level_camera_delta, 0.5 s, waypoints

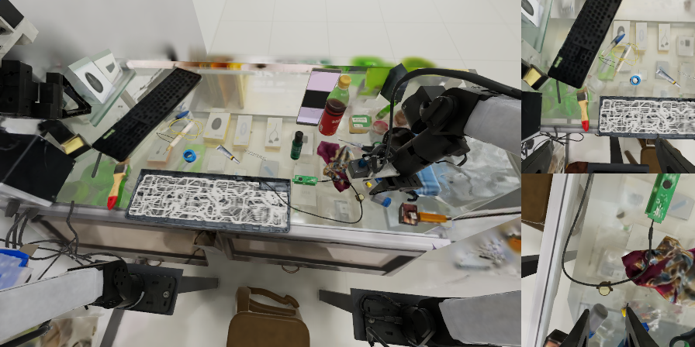R 246 479 206, -31 95 -7, -16 2 99, 31. L -347 246 255, 2 88 47, 100 2 -8, 92. Camera 555, -4 89 45, 100 4 0

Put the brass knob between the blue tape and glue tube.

R500557494500496500499 L500500500500500500500
